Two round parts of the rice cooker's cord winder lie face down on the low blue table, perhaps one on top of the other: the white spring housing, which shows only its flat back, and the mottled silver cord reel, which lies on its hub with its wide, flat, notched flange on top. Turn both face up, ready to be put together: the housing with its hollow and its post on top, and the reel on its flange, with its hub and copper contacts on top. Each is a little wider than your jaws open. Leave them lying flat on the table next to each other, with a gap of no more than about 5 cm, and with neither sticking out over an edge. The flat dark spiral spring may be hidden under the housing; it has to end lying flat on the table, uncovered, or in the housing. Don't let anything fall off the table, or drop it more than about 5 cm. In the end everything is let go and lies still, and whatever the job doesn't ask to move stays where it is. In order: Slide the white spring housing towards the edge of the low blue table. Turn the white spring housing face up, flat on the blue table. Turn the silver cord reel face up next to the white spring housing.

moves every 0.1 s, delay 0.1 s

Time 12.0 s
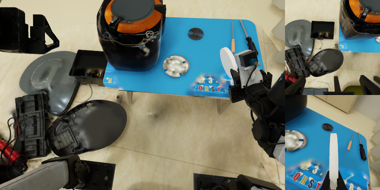C567 R563619319487547588586461533010 L433567308505588547600499491094

R500514513495478434490
R501516512494477436490
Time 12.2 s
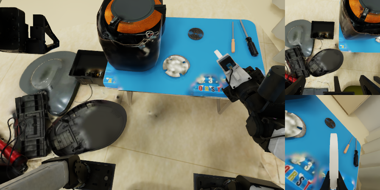C567 R562623321492552585565438544010 L433567308505588547600499491094

R502516510495480446490
R503515509496482454490
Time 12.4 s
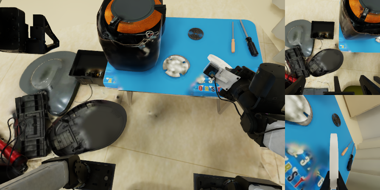C567 R562627321497558581539426554010 L433567308505588547600499491094

R504514508499487466490
R504512509501490475490
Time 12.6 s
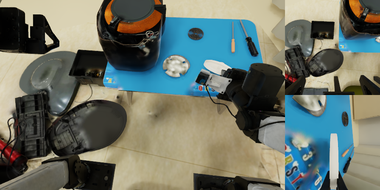C567 R563631322501561579521422560010 L433567308505588547600499491094

R504508508503494484490
R503505505504496490490
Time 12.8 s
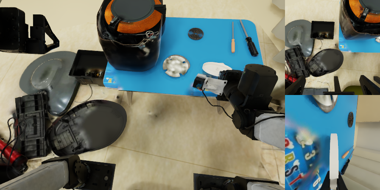C567 R563633323503560580511421560010 L433567308505588547600499491094

R502504501503498494540
R501503499502499496540
